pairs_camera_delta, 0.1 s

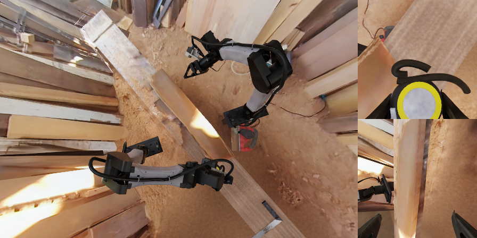R 60 -236 802, -69 39 61, 50 -35 79, 91. L 171 249 734, 56 20 81, -24 97 -8, 59. Camera 850, -10 -10 -99

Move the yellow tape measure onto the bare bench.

R: position x=-39 y=-14 z=+1 rotation rx=-16.1 ry=-13.9 rz=+3.5 grip=+1 | L: position x=+67 y=+40 z=-16 rotation rx=+0.1 ry=+3.0 rz=+3.0 grip=-6
